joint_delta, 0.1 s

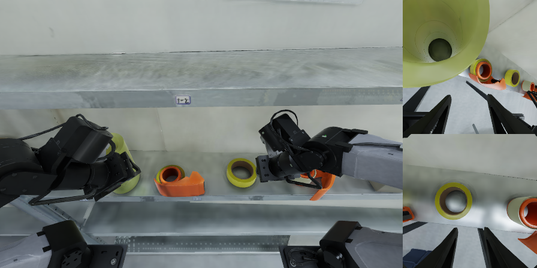R joints 35 62 39 -42 13 27, 218 -195 99, 45 6 -89, 10 -99 -1, 48. L joints -41 41 40 -57 -8 -65, 166 204 151, 49 -23 -84, 33 -84 42, 65. Camera -90 -5 557, 72 2 -69, 1 -100 -1

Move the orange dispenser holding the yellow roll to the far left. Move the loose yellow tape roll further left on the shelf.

R571564548539575591499 L414587500585404553499
